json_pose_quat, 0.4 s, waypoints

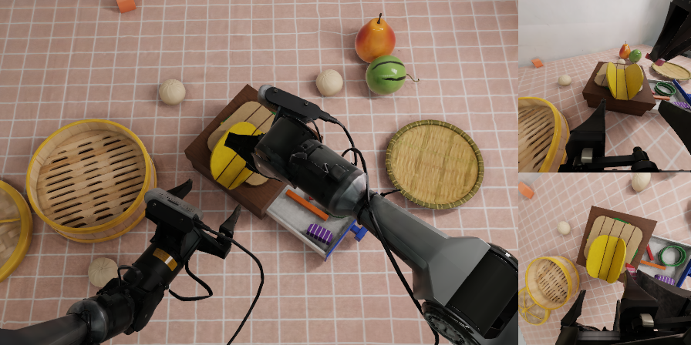R 350 -10 171, 33 8 -94, -37 -91 -20, 13. L 306 85 123, 79 -49 -38, -52 -85 0, 86. Camera 16 7 941, 38 0 -93, -5 -100 -2
{"right": {"position": [0.350, -0.010, 0.171], "rotation": [0.074, -0.964, 0.203, -0.154], "gripper": 0.013}, "left": {"position": [0.306, 0.085, 0.123], "rotation": [0.152, 0.798, -0.225, 0.537], "gripper": 0.086}}

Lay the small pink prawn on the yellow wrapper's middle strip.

{"right": {"position": [0.375, 0.016, 0.169], "rotation": [0.100, -0.932, 0.301, -0.175], "gripper": 0.009}, "left": {"rotation": [0.153, 0.798, -0.225, 0.538]}}
